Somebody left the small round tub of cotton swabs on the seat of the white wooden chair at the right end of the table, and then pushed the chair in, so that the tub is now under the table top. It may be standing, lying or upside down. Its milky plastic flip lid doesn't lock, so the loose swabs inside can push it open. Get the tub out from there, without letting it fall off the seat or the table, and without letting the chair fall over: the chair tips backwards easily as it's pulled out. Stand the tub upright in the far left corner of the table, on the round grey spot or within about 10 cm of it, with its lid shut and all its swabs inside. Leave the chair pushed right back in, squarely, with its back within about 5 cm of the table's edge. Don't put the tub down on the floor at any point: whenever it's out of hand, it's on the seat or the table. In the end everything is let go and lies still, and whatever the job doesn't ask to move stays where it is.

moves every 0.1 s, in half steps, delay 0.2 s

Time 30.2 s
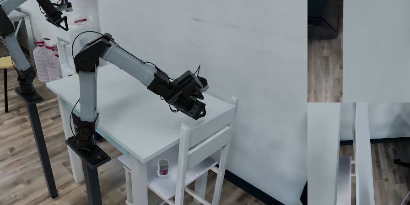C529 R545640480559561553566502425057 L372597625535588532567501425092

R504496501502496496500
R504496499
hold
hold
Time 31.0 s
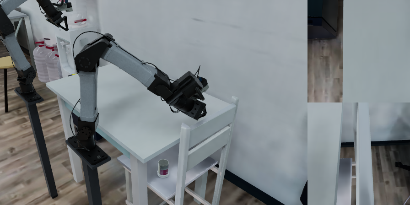C529 R545640480559559555567502426057 L372597625535588532567501425092

R519516510499500504500
R537532523499500506500
R556548535499502508500
R565550543497502508500
R553540541499504506500
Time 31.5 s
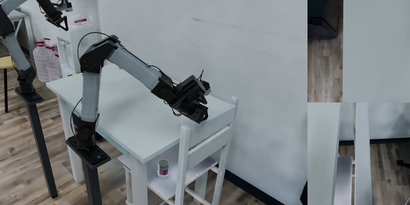C529 R548645481557561556567504426057 L372597625535588532567501425092

R540532531
R524510519
R518494514
R515486512
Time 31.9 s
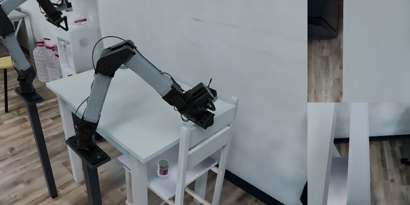C529 R555655485554563556567507426057 L372597625535588532567501425092

R515484512
R513486512
R513486512
R509490509
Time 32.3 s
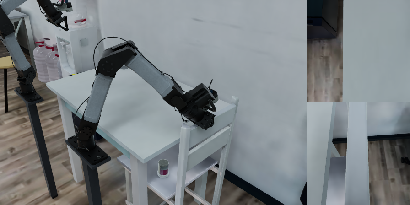C529 R555655486555563555567507426057 L372597625535588532567501425092

R505494505
hold
hold
hold
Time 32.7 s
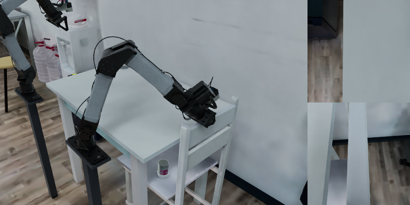C529 R557654487556563554566506425057 L372597625535588532567501425092

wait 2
R498504502500498500490
R498510504500498500490
R498510504500498500488
R496510501500498500492
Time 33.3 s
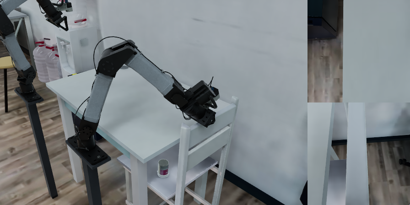C529 R557653487556563554566506425050 L372597625535588532567501425092

R494508501
R494506499
R492508499
R492508499
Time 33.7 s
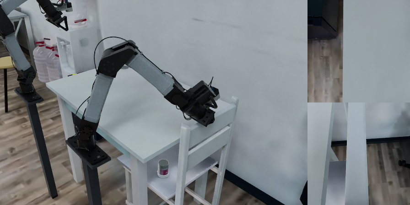C529 R557653487557562554566505425040 L372597625535588532567501425092

R492508499500500502461
R492508499500500502461
R497508496498502502480
R497508496498502502480
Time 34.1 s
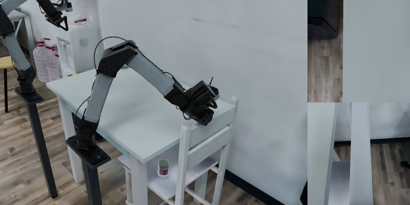C529 R557653488556562556567506426021 L372597625535588532567501425092

R497508496498502502480
R500474498
R506440503
R508438503
R512440504
R511442505503500490490
R511442505503500490490
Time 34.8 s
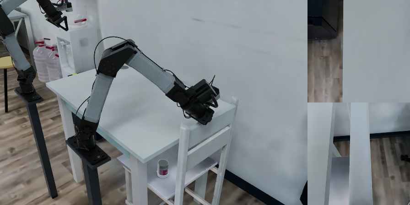C529 R556654488553566553566507425022 L372597625535588532567501425092

R511442505503500490490
R511442505503500490490
R511442505504498488490
R513444506505498489490
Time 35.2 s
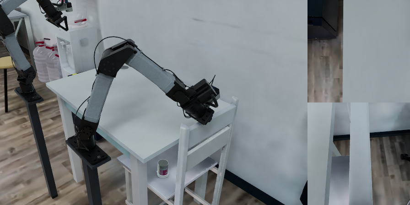C529 R556654487553567553566507425022 L372597625535588532567501425092

R513444506505498489490
R513446508506498487490
R513446508506498487490
R513448508506498487490
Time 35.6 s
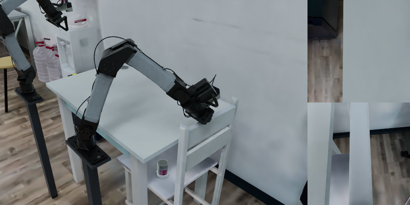C529 R556654487552568552565508425022 L372597625535588532567501425092

R513448508506498487490
R513450508506498487490
R513450508506498487490
R513452508506498487490
